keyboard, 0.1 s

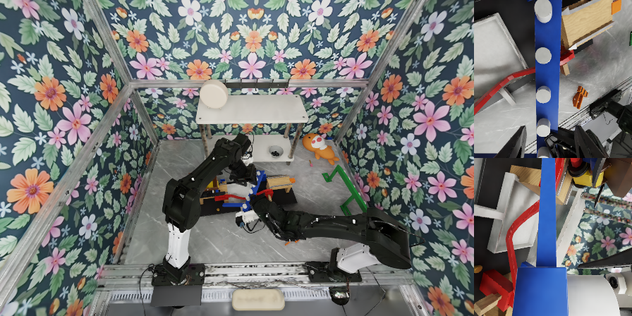R 72 753 388, -36 48 80, -39 -86 34, 11. L 60 720 441, 47 88 -10, 85 -47 -21, 48. Camera 908, 0 78 63, 100 0 0

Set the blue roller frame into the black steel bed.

R> x11 L> f1
